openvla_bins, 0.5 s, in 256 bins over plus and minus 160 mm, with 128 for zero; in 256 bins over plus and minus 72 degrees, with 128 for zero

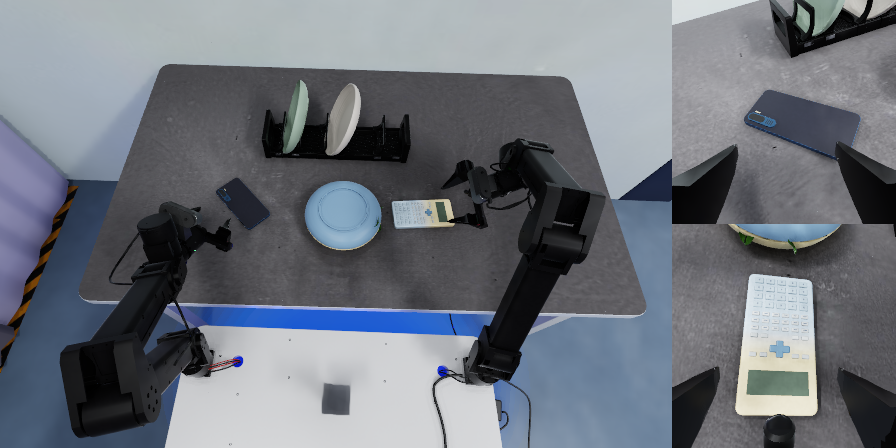R 287 -51 952, -67 30 68, -6 -93 36, 91. L -294 -17 892, 24 -50 83, 93 36 -5, 75. Camera 882, 1 -46 -89

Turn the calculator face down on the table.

145 124 134 123 124 131 255 128 128 128 128 128 128 205
